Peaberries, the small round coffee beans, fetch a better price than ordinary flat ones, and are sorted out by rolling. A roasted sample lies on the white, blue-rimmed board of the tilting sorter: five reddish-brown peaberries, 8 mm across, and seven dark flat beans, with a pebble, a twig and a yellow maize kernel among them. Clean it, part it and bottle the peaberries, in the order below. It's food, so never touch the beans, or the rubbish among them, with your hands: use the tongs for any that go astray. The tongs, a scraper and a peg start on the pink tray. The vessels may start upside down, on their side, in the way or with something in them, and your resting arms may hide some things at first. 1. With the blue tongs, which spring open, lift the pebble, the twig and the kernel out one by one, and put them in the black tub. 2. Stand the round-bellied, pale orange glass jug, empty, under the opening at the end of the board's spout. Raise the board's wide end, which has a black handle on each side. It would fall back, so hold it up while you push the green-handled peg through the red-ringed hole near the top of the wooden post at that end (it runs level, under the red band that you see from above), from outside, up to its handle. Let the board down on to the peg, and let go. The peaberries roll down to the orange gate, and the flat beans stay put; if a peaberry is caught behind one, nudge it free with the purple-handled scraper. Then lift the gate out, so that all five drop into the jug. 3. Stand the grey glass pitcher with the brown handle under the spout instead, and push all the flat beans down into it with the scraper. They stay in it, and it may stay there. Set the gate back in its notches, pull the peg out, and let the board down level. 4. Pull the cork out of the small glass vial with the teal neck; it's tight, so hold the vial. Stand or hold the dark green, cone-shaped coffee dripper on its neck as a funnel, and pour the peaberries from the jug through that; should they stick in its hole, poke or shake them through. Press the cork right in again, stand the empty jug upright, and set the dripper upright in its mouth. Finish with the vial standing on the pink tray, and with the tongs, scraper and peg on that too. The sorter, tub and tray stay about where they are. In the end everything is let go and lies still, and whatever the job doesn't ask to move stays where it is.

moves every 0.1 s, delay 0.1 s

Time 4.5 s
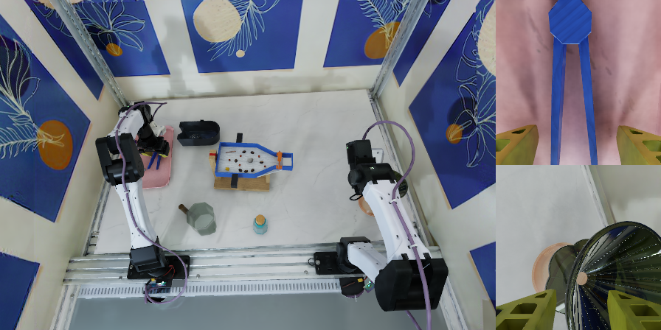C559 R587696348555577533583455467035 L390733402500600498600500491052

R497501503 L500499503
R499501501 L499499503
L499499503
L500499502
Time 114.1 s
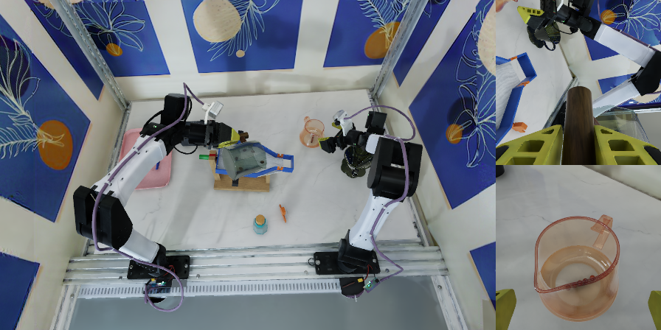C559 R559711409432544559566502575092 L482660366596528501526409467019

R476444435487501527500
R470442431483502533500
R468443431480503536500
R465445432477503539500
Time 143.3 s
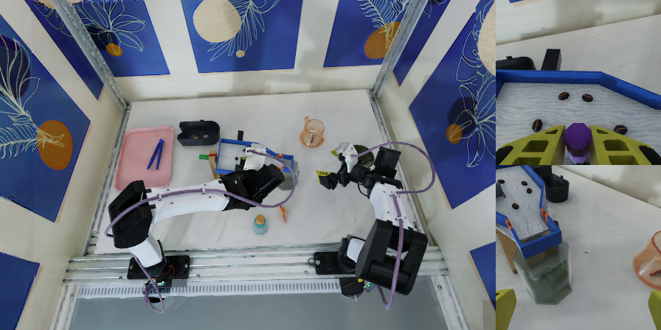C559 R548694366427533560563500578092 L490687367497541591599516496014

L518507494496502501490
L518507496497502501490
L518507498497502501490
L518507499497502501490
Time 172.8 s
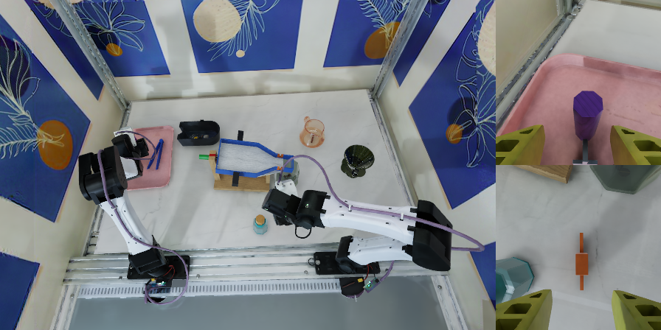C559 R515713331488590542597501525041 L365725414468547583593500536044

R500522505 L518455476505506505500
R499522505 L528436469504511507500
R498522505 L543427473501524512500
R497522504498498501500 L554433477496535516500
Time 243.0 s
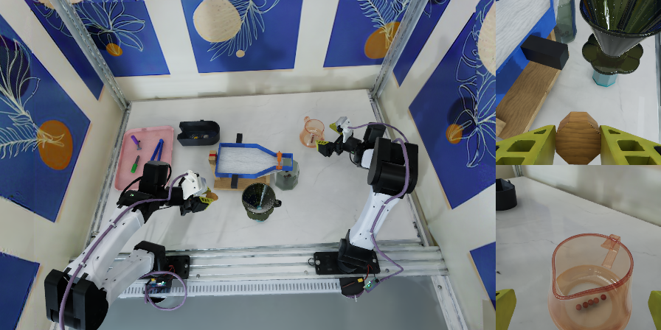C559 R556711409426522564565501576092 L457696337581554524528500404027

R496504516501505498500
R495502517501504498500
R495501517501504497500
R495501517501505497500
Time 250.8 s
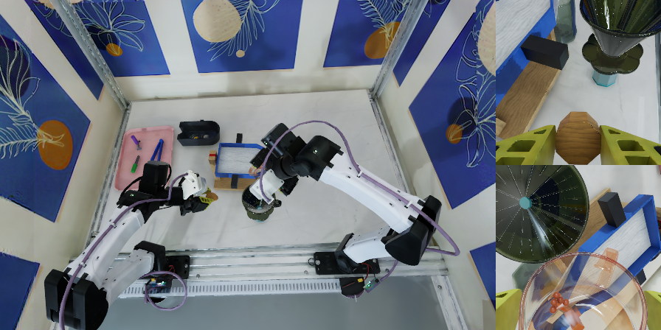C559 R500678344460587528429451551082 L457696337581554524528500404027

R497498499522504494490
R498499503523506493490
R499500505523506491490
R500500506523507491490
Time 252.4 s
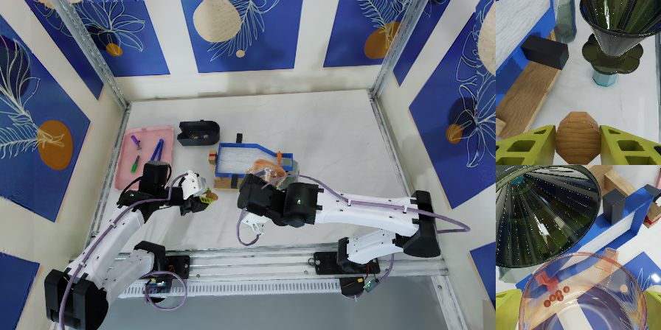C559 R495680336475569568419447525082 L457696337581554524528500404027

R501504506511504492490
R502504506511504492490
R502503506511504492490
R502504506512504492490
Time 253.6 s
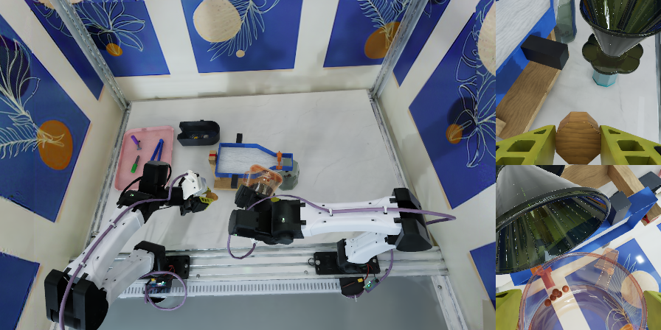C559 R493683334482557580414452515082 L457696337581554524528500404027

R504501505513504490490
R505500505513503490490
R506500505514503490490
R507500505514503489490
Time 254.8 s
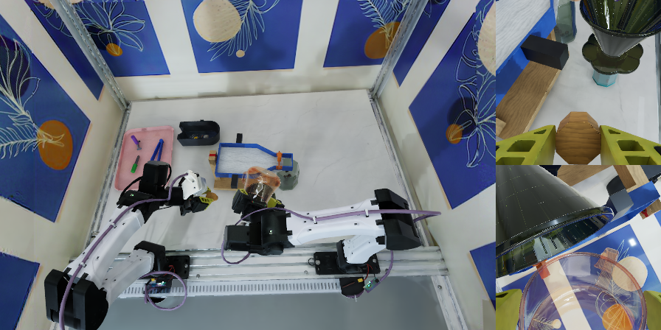C559 R492684333488545588411456510082 L457696337581554524528500404027

R506496504505501494490
R504496503504501496490
R502497501502500498490
hold
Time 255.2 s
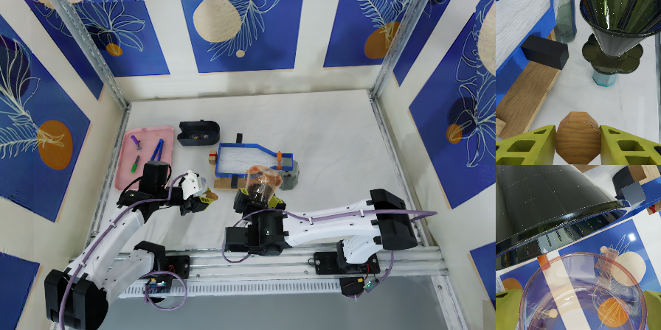C559 R494684334491541591409460509082 L457696337581554524528500404027

hold
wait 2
R500496502494500503490
R501492504489500506490
R503484508478499513490
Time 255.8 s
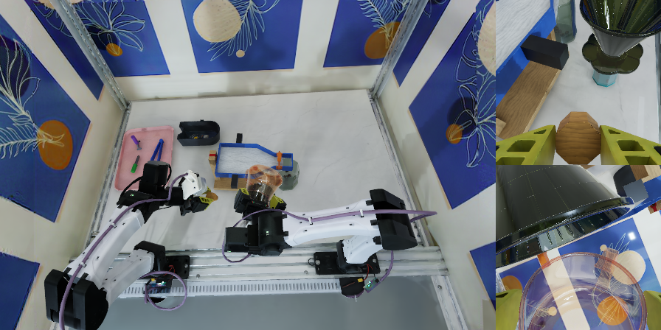C559 R494684335492541591408461510082 L457696337581554524528500404027

R505475511468499520490
R507468512461498526490
R505468508457495528490
R506472505454492527490
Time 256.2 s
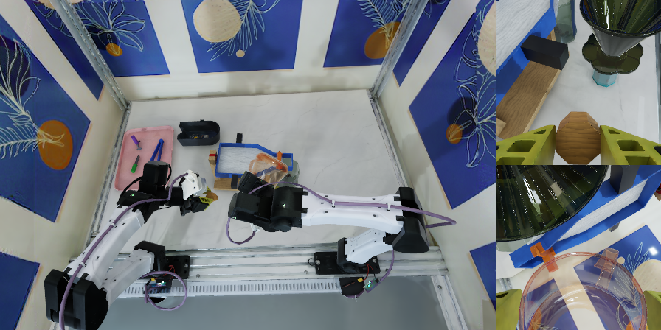C559 R498676342488561578418450526082 L457696337581554524528500404027

R507473502453489528490
R517475505458490533490
R526476508463493538490
R535480512470497542490
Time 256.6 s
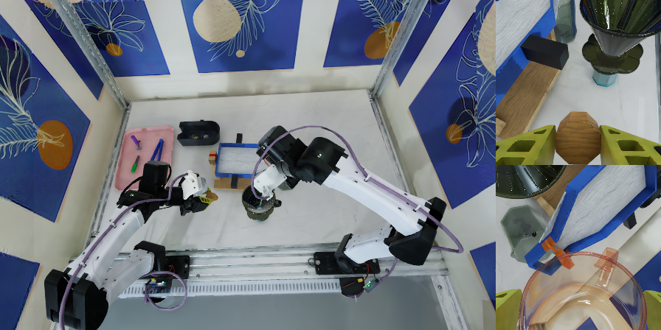C559 R510669353477583551434448554082 L457696337581554524528500404027

R536476515478500546490
R528479521485503550490
R521483526490505552490
R512497532493507553490
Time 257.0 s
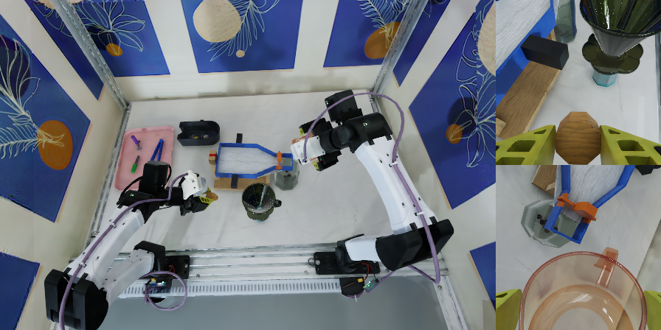C559 R534669364460584537468449580082 L457696337581554524528500404027

R507509541495510552490
R506513548498513552490
R509507554500517552490
R510503554503520551490
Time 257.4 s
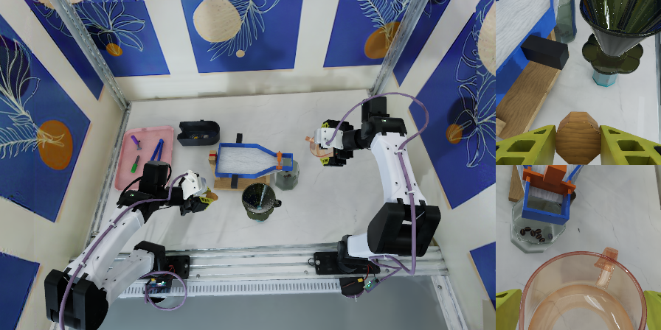C559 R545682374441571538509459591082 L457696337581554524528500404027

R510501553503521550490
R506503546503522549490
R505502542504522548490
R502500534506518543490
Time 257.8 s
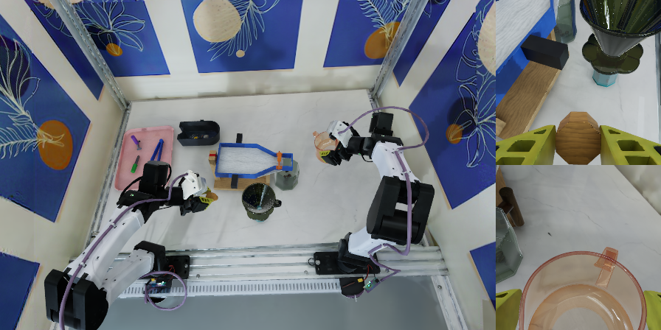C559 R553696388435553554552479583082 L457696337581554524528500404027

R502497530508514538490
R499497522512507529490
R496497514514500520490
R493493507516494513490
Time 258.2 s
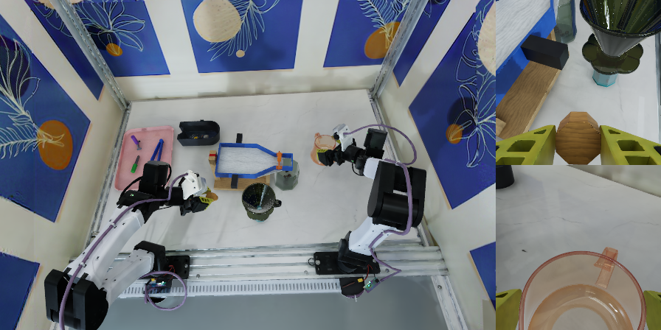C559 R555709395438540567574503567082 L457696337581554524528500404027

R492490504517492508490
R491488500517490506490
R491489496515490506490
R490493493512489505490
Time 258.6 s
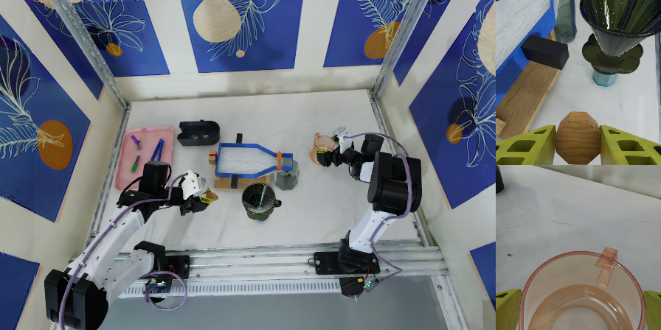C559 R556713398438533571576502565082 L457696337581554524528500404027

R490497492509490505490
R490500490507490505490
R490503489506491505490
R490503488504491505490
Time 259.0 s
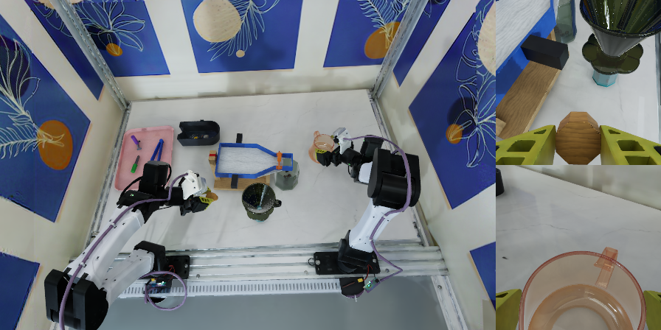C559 R556714400437529572575498566082 L457696337581554524528500404027

R491502487503491505490
R491502486501492505490
R491503486501492505490
R491503486501492505490
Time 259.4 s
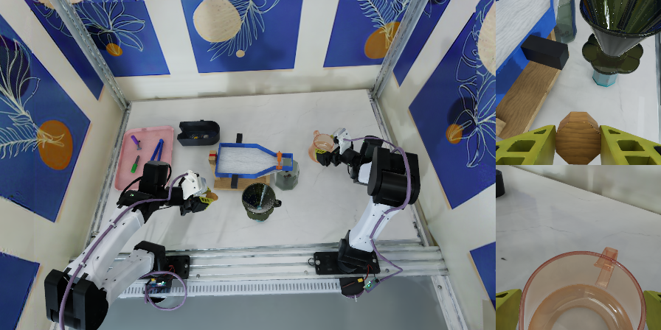C559 R556714400437527573575497566082 L457696337581554524528500404027

R491503486501492505490
R491502486500492505490
R491502488499493504490
R491502490498493504490
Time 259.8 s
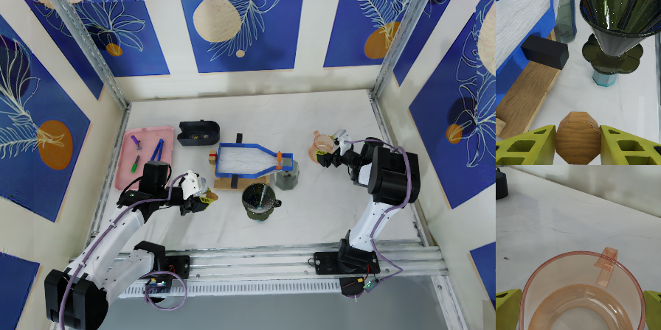C559 R556714399435524572573496568082 L457696337581554524528500404027

R492502492498495503490
R494502494498496502490
R497501496
R498501498
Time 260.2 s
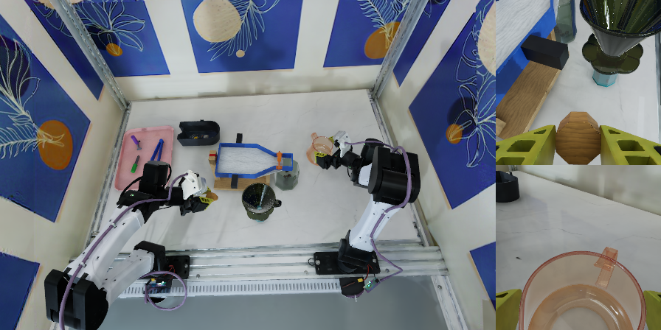C559 R554714397431523569571498571082 L457696337581554524528500404027

hold
hold
hold
hold
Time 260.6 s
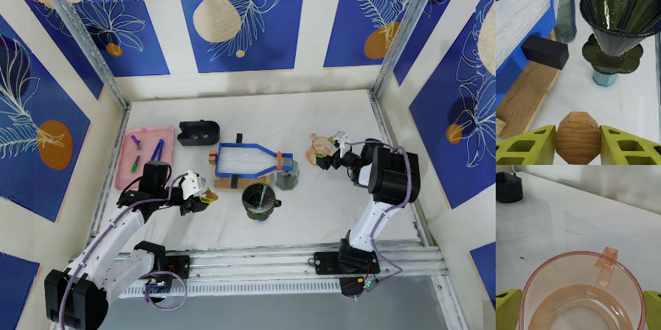C559 R553714396430523568570499572082 L457696337581554524528500404027

R500500501500501500514
R500501501500501500512
R501500501500501500509
R502494504503501499500
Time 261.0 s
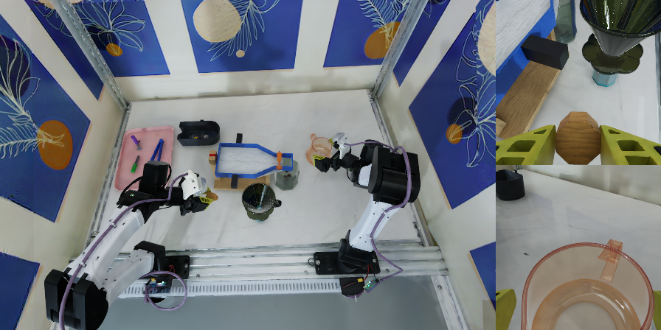C559 R553716395430525567570503572092 L457696337581554524528500404027

R502493505504501498500
R502493505505501498500
R502493505504501498500
R503493505504501498500
R507491501504501498500
R511488497504501498500
R514486491504500499500
R516483486503500499500
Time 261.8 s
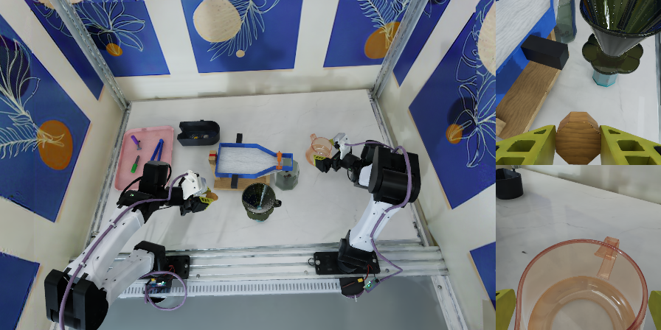C559 R555716395431525568571502571092 L457696337581554524528500404027

R514480481502498500500
R512478478502496500500
R510476476501496501500
R509474475500495502500
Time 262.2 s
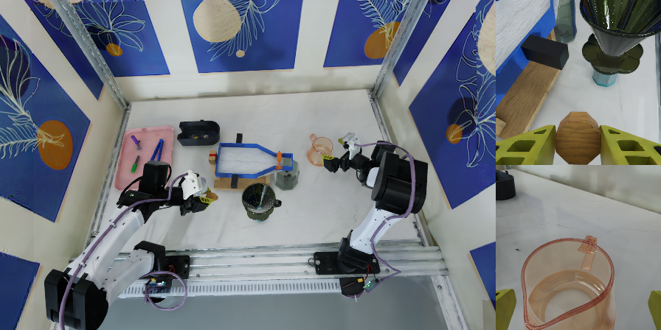C559 R562711392434525571573498568092 L457696337581554524528500404027

R504468469498494501500
R500464464497493500500
R484456453494491496500
R469453443490490494500
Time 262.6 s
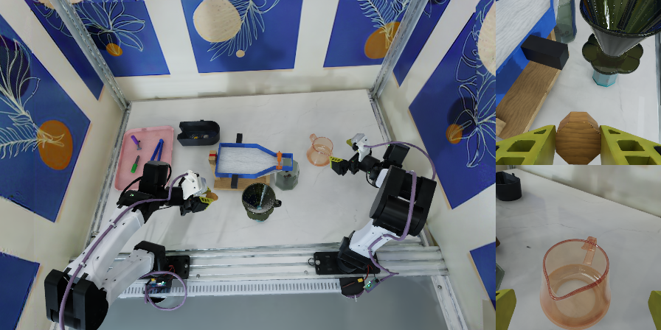C559 R566703385435528570573497569092 L457696337581554524528500404027

R454461431487486492500
R448473426484483491500
R442488422482479491500
R440494420481478490500
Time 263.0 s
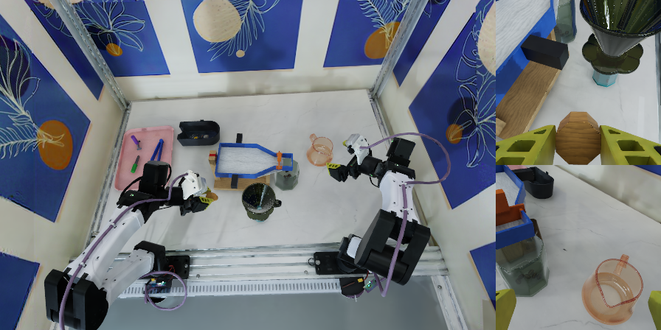C559 R554688368430539561562491578092 L457696337581554524528500404027

R440496419483477489500
R442493421485476488500
R445502429488477489500
R448512438489478489500
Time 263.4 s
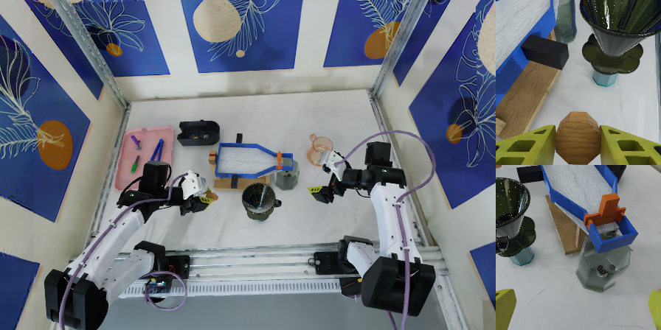C559 R534686346423553535537493593092 L457696337581554524528500404027

R462518454490485491500
R475521469490492493500
R491514489493500495500
R497506497497503498500
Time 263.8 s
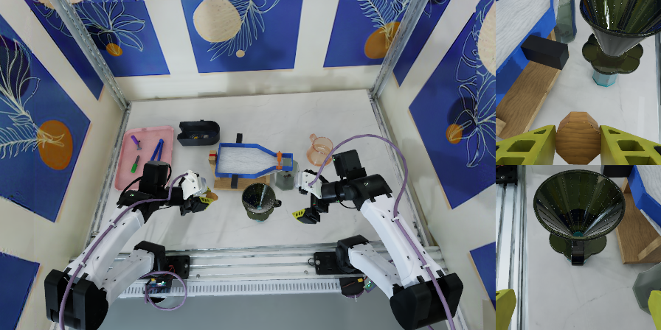C559 R520690331423563512514498599092 L457696337581554524528500404027

R500501500499503500500
hold
R500500497
R500500496
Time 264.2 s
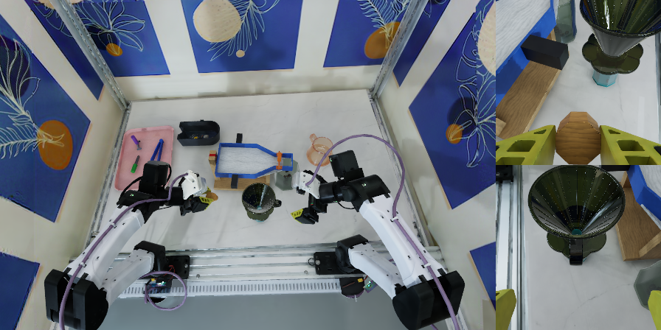C559 R520691332424564513516499599092 L457696337581554524528500404027

R500500496
R500499497
R499499498
hold
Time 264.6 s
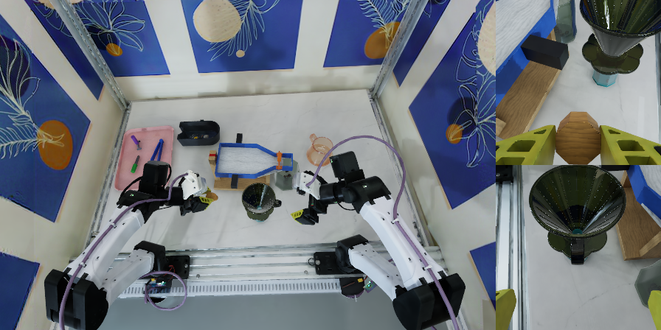C559 R520691331424564514517499599092 L457696337581554524528500404027

hold
hold
hold
R497502499499500500460
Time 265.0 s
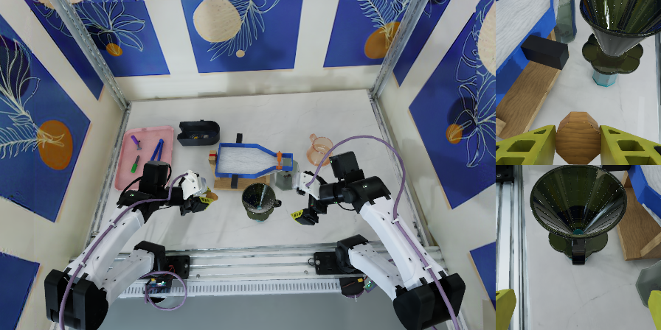C559 R520691331424564513517499599092 L457696337581554524528500404027

R494504499499500500460
R492506501500500500474
R492507504501501500493
R492506507
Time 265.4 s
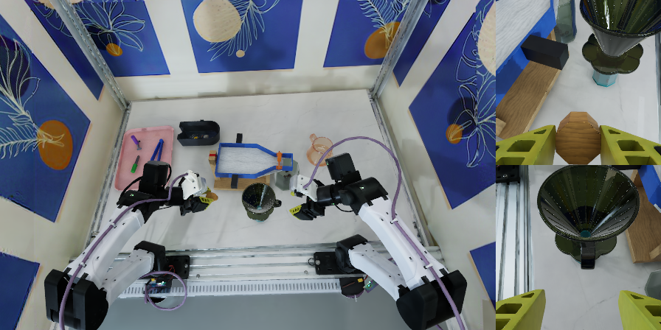C559 R518693329424564510515502599049 L457696337581554524528500404027

R491506508
R491505509
R491506509503502500500
R491506510
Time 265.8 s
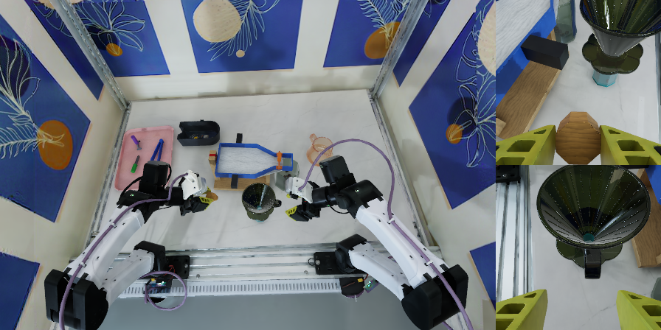C559 R515695329423564510514502599047 L457696337581554524528500404027

R490507510
R490507511
R490508511
R490508511
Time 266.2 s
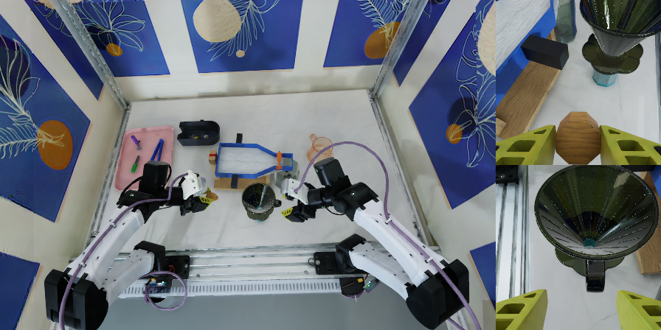C559 R512697329423563510514501599047 L457696337581554524528500404027

R490508511
R491507511
R491506511
R494503511502502500500
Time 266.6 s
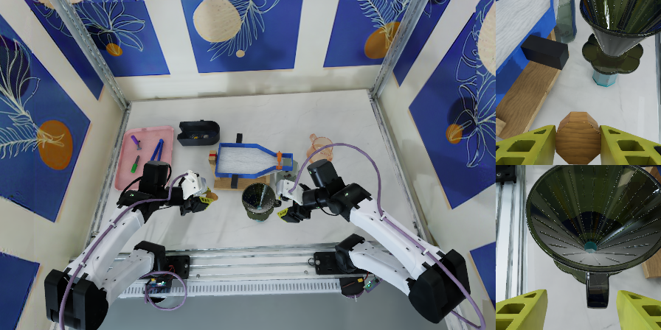C559 R509700330424564509514502599047 L457696337581554524528500404027

R496502510
R498501509
R499500508
R499501508
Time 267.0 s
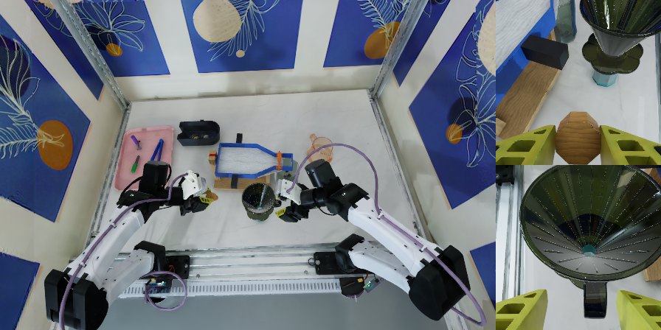C559 R508700330423563510514502599047 L457696337581554524528500404027

R499501507
R500501506
R500500505
R500500503
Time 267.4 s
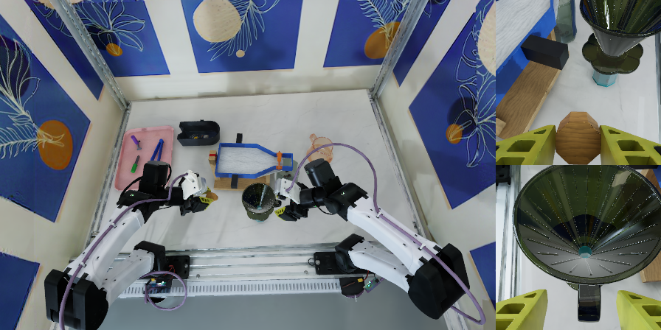C559 R508701332423563511515501599047 L457696337581554524528500404027

hold
hold
hold
hold
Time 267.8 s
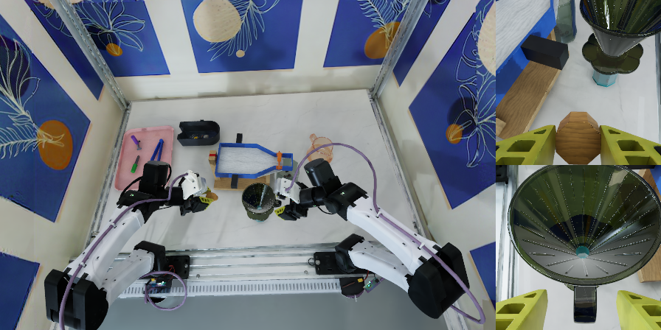C559 R508701332424564512515500599047 L457696337581554524528500404027

R500499500500500500460
R500499500500500500460
R500499500500500500481
R500499500500500500494
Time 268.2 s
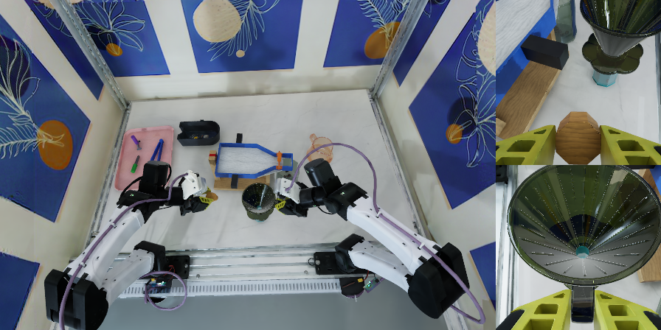C559 R508701332424564512515500599013 L457696337581554524528500404027

R500499500500500500494
R500499500500500500494
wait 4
R501490500
R501480499
R505458497500501500490
R509440496501503501490
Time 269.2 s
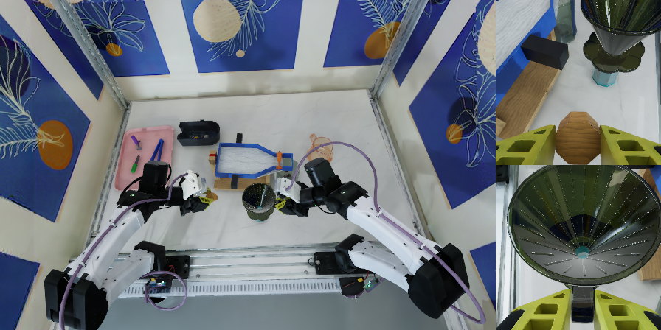C559 R508699332424565511515501599013 L457696337581554524528500404027

R526431497501510501490
R544433497500517500490
R566451500497525499490
R577467501495529498490
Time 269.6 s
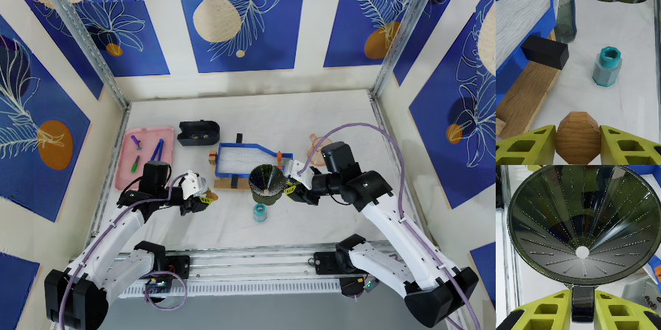C559 R516677336426562526530496595013 L457696337581554524528500404027

R576485510494529499490
R566492516496525501490
R552498530499520503490
R544502545500518504490
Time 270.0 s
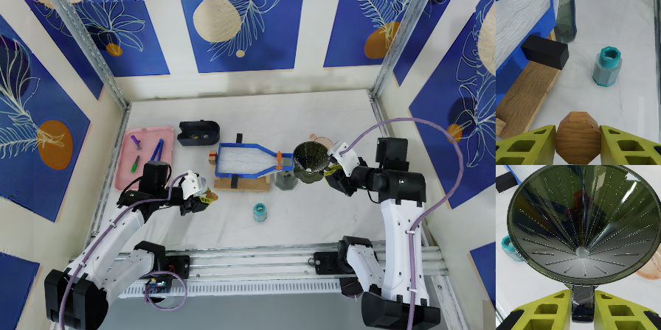C559 R545671345447566553569497572013 L457696337581554524528500404027

R535505556503517504490
R532505565507518502490
R525510565508517501490
R518515562507516500490
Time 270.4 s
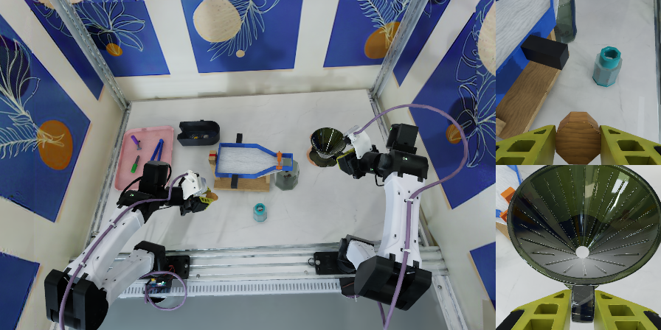C559 R557676361456567560582502558013 L457696337581554524528500404027

R511519558506513500490
R506519556506511500490
R506518544507509500490
R505517534507507499490
